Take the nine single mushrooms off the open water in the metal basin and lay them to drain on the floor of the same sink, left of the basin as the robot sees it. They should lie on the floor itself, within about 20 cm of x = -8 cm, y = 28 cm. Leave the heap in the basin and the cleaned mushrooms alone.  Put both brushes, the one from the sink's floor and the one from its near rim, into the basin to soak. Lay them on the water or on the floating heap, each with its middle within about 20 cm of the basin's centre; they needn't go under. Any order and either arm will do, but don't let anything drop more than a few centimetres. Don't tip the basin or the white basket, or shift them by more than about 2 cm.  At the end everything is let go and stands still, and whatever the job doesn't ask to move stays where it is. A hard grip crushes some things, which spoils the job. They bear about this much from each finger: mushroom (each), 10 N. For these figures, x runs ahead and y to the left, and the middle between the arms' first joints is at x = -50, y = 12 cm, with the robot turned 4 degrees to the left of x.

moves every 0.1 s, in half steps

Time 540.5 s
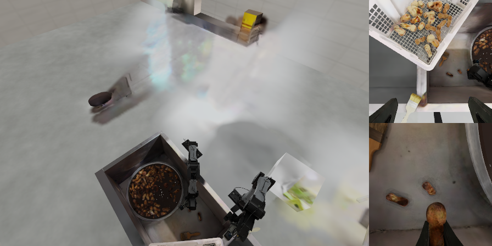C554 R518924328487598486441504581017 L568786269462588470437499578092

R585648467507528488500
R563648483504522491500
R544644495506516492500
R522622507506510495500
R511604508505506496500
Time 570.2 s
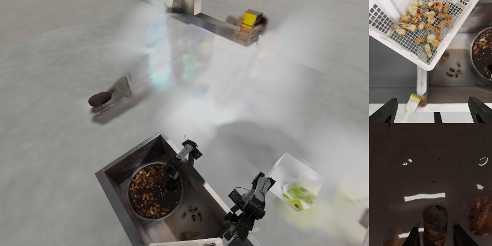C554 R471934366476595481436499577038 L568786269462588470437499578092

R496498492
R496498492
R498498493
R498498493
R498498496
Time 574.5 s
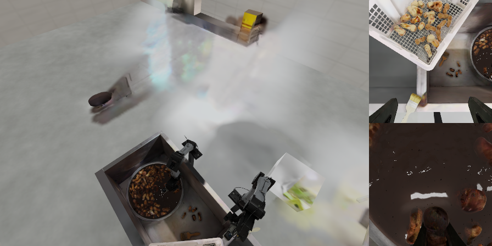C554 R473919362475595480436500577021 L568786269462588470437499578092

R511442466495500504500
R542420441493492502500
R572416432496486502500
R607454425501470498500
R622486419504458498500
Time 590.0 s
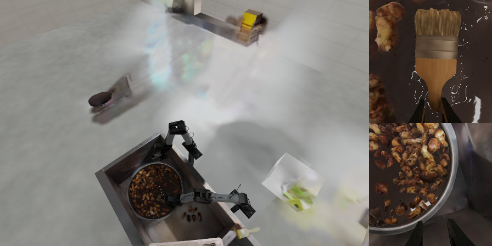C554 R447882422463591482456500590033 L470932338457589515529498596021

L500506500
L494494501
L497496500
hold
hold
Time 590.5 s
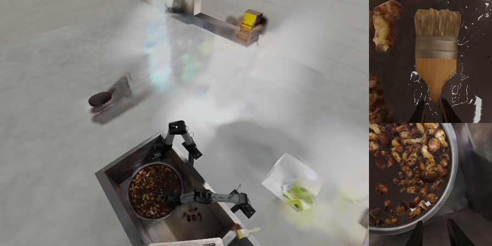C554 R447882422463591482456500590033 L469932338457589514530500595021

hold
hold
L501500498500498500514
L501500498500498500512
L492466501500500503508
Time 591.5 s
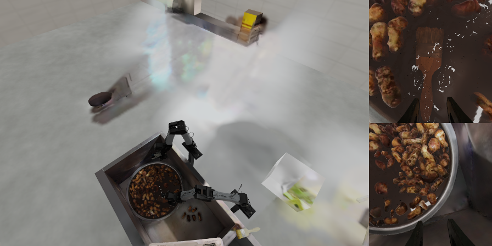C554 R447882422463591482456500590033 L473918341459590511525499597040

L546402562505414486505
L566462565502398484500
L573520556500392487500
L569548545498392493500
L551560531497412500500
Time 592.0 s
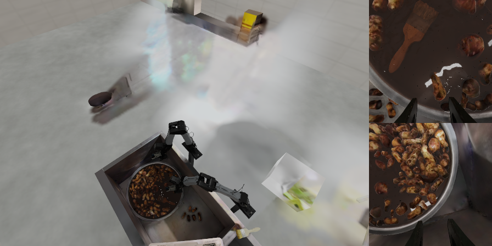C554 R447882422463591482456500590033 L485913359468594490474501597042

L545574524498434503500
L534564511498456503500
L521546506499472504500
L504520501498482506500
L495506496500488507500
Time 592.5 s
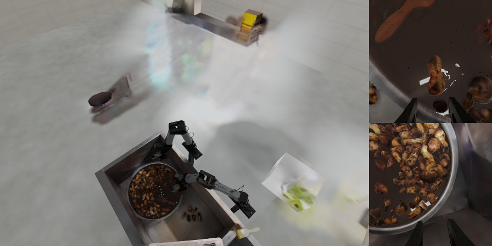C554 R447882422463591482456500590033 L492923363471594483455502589042

L492502494499490504500
L496504492498492503500
L499504492497494500500
L499506492497494500500
L500506493
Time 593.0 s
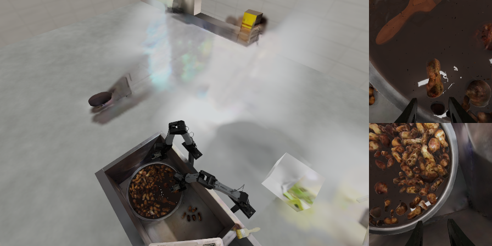C554 R447882422463591482456500590033 L491923363470594482453501588042

L502506494
L502504494
hold
hold
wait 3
L494512501
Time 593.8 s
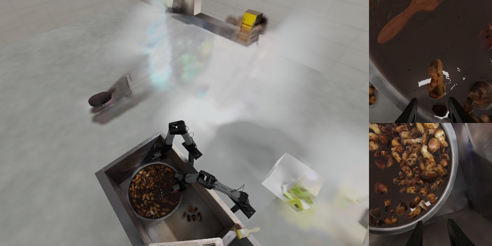C554 R447882422463591482456500590033 L491924363470594481452502588042

L486522502
L481540498
L482552494
L486546492
L491534488
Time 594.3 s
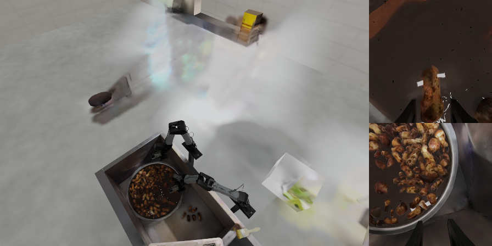C554 R447882422463591482456500590033 L489933363470594481452502588042

L490514490
L489500494
L492496497
L496500495
L498500496
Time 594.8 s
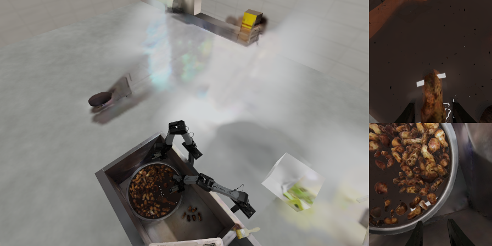C554 R447882422463591482456500590033 L488933363470593481452502587042

L498500496
hold
hold
hold
hold
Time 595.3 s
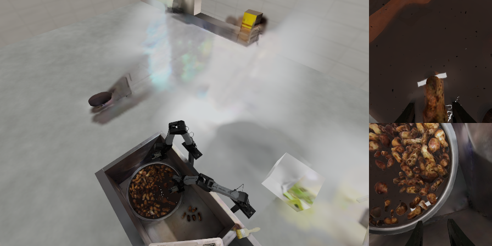C554 R447882422463591482456500590033 L487933362470593481452502588042

L500500503502500501486
L500500503502500501486
L502502501500500500493
hold
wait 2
L502500501500500500494
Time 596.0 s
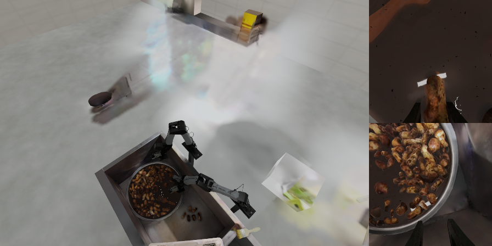C554 R447882422463591482456500590033 L487933362470593481452502588028

L502500501500500500494
hold
hold
L492470504503500502500
L481438508504500505506
L491418498
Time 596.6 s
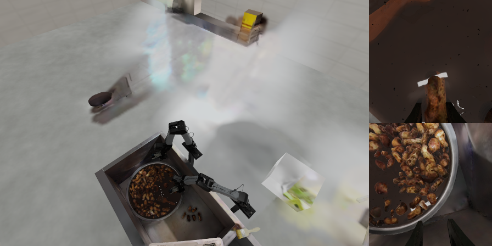C554 R447882422463591482456500590033 L489933362471594481452503588027

L494398491502500504500
L490400487502500504500
L484412485502500507500
L480436490502500507500
L484454495
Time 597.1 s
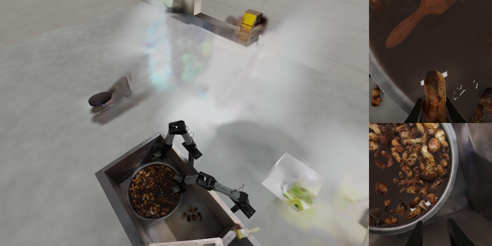C554 R447882422463591482456500590033 L491924358472594480452504588027

L482460501
L479458504502502507500
L479458504502502507500
L479460504502500507500
L482470504
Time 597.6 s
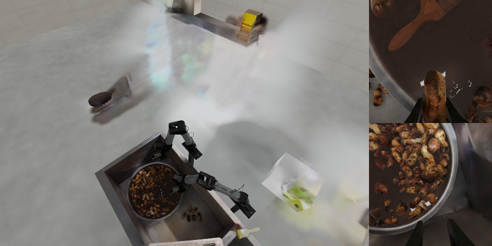C554 R447882422463591482456500590033 L490920359470594481453503588027

L489484502
hold
L504506498
L504506498
L504506498
L504504498
L503504500
L503504500
L503504500
L503504500
L503504500
L503504500
L503504500
L503504500
L503504500
L501504498
L501504498
L501504498
L498472489500500503500
L494440478502500507500
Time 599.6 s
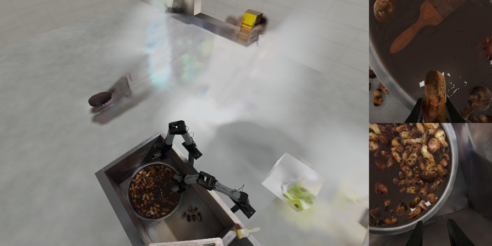C554 R447882422463591482456500590033 L491919358471594481452503588027

L511430436502504507500
L515418404503508510500
L537460368500516503500
L562516349499524494500
L568564351498534489500
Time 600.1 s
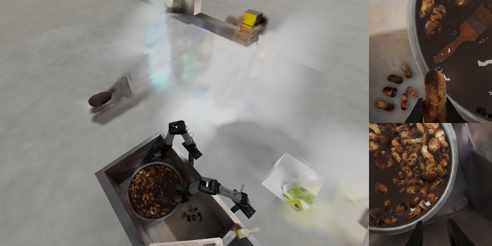C554 R447882422463591482456500590033 L498914333466593482453500589027

L564582363500540487500
L531596383500544493500
L528626396499546492500
L523654417501544488500
L496656432503542492500
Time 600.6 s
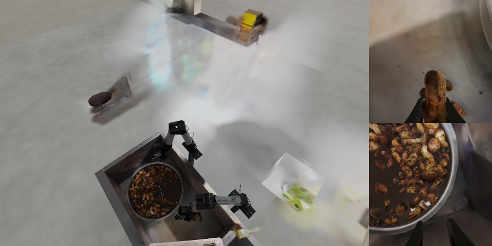C554 R447882422463591482456500590033 L504936305469594487468502595027

L464632455503534500500
L449614471502526504500
L458588489502518504500
L470572500503514502500
L484554505504510501500
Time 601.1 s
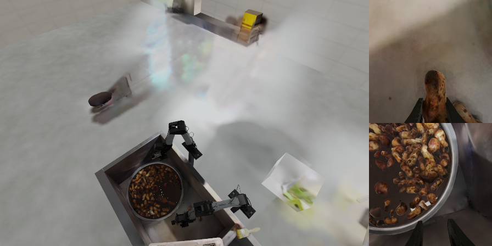C554 R447882422463591482456500590033 L497956298467594490478502598027

L488542503503508502500
L495526504503506502500
L499518504504506501500
L504514505504504501500
L504514505
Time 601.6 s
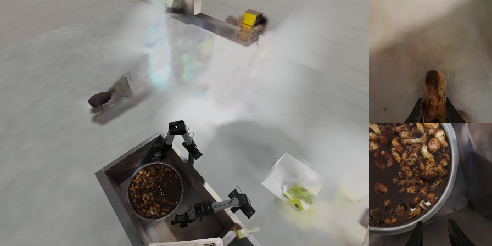C554 R447882422463591482456500590033 L495959298466594491479502598027

L504514505
L505514506
L505512504
L502508504
L496502502
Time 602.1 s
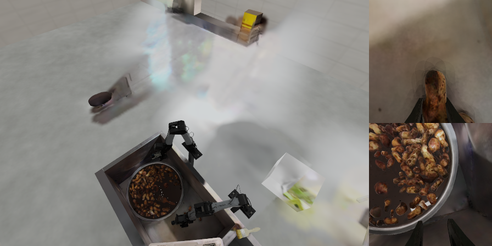C554 R447882422463591482456500590033 L496961299467594493480500598027

L493498500
L494496498
hold
hold
hold
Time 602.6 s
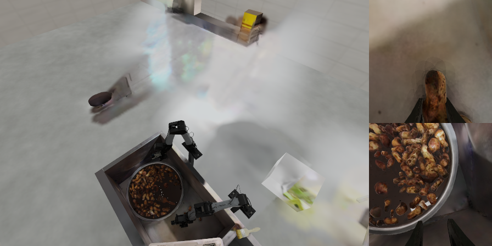C554 R447882422463591482456500590033 L495961299466594493481500598027

L502500501498500499514
L502498501498500499512
L488470499499500502506
L475440496498500506500
L478410499498500506500
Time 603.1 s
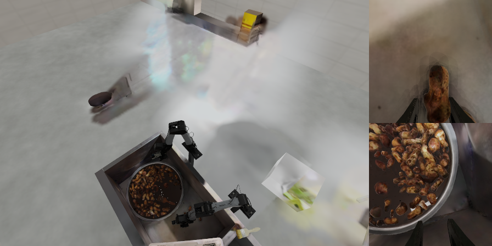C554 R447882422463591482456500590033 L498960299467594493481500598039

L467378500497500510500
L468342513498502513512
L481324528499502512512
L501328556502506507506
L510340583506510505500
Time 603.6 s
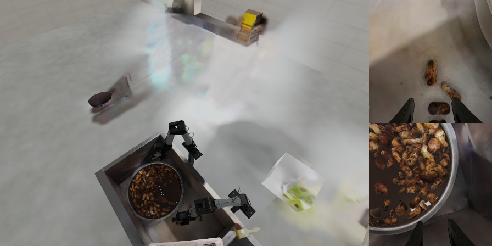C554 R447882422463591482456500590033 L498933303464593494483500599050

L512368617510518503500
L509390637513520502500
L510428656516524499500
L510456666515524496500
L498472669517522498500
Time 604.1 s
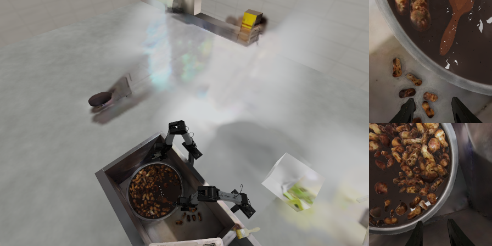C554 R447882422463591482456500590033 L500919331465594506501494600050

L480474668517520500500
L453474668517516508500
L447488666514512508500
L469514650508506499500
L484528634505500494500
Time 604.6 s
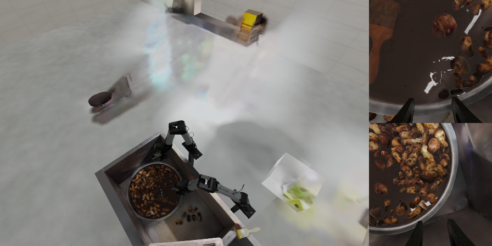C554 R447882422463591482456500590033 L491916364463591519516486598050

L483528605504494495500
L476522582501492498500
L478522549500492497500
L486524525498492499500
L497520510498492499500
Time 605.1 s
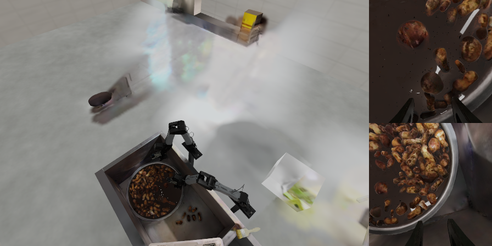C554 R447882422463591482456500590033 L486920378464591521515484597050

L505516504497494498500
L506510505497496498500
L506506505
L506506505
L508506503
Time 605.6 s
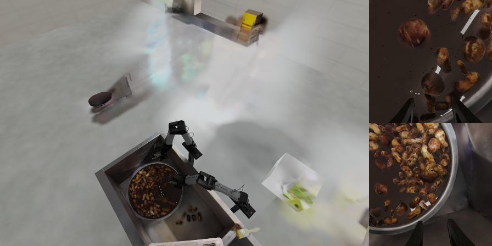C554 R447882422463591482456500590033 L486921378464591520514484598050

L506506505
L505504504
hold
hold
hold
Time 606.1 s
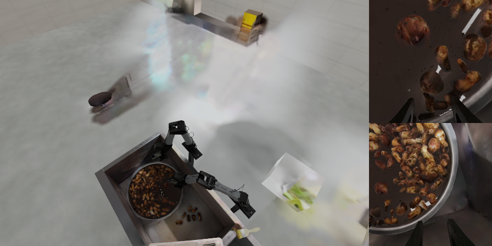C554 R447882422463591482456500590033 L487922378464592519513485598050

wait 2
L495516504
L490532507
L488548509
L488556509
L491544508
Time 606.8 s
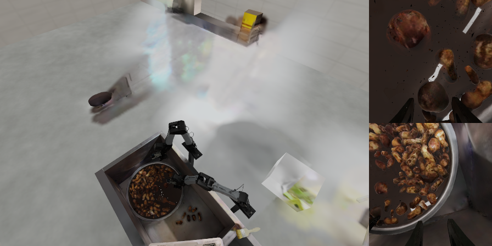C554 R447882422463591482456500590033 L484930380465592519513485598050

L490526507
L492508507
L490496507
L494494505
L499498504
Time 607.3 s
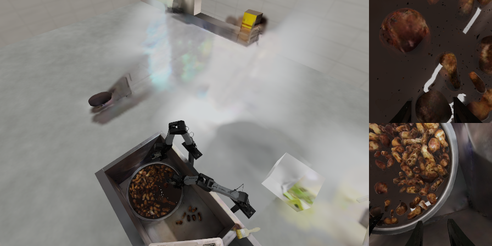C554 R447882422463591482456500590033 L483932380464591519513485598050

hold
hold
hold
L503502500500500500493
L501502498500500500493
hold
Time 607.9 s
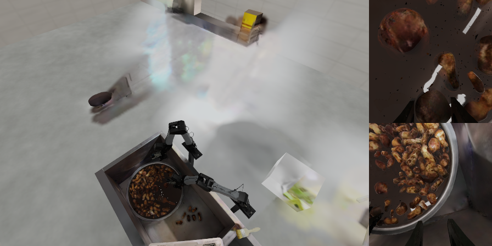C554 R447882422463591482456500590033 L483932381464591519513485598044

hold
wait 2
L503502500500500500494
L503500500500500500494
L504502498
L504502498
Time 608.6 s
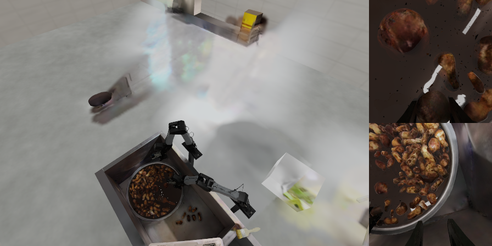C554 R447882422463591482456500590033 L483932381464591519513485598039

hold
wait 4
L500498500500500500504
hold
hold
L496494502
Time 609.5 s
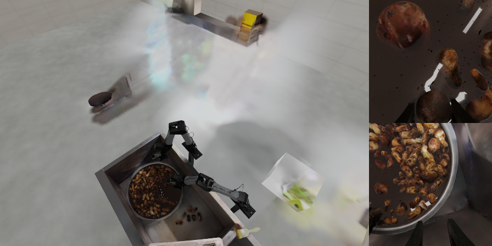C554 R447882422463591482456500590033 L484933380465592519513485598042

L494494501
L494494501
L494494501500500500493
L494494501500500500493
L494494501
L493494502
L492492504
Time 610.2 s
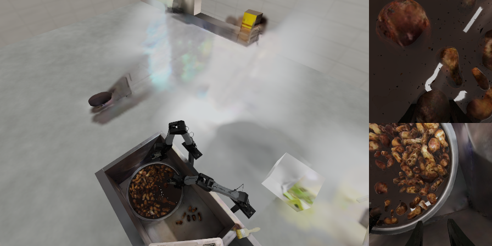C554 R447882422463591482456500590033 L484933380466592518513485598036

L490492503
L490494503
L493496502
hold
hold
